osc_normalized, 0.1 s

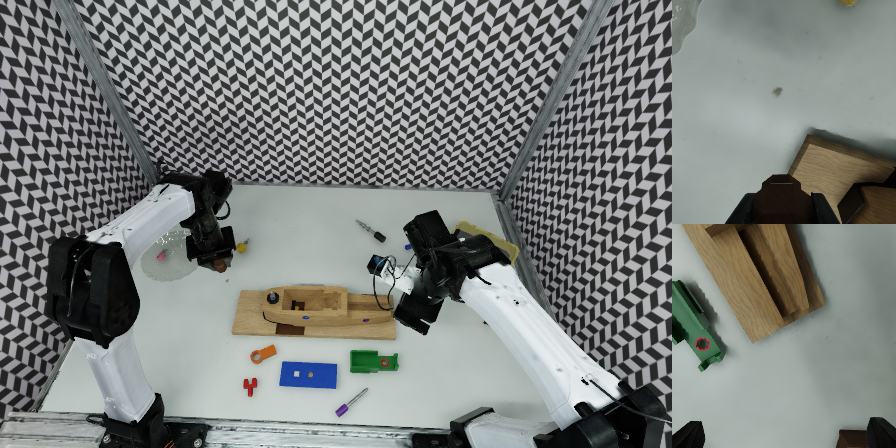R 237 -201 176, 24 10 -97, 88 -44 17, 91. L 349 235 113, -2 -1 -100, 36 -93 0, 30. Camera -110 -51 817, 65 2 -76, 4 -100 1

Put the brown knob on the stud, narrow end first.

[0.000, 0.000, 0.000, 0.000, 0.000, 0.000, -0.94, -0.013, -0.048, 0.011, 0.000, 0.002, 0.027, 1.00]
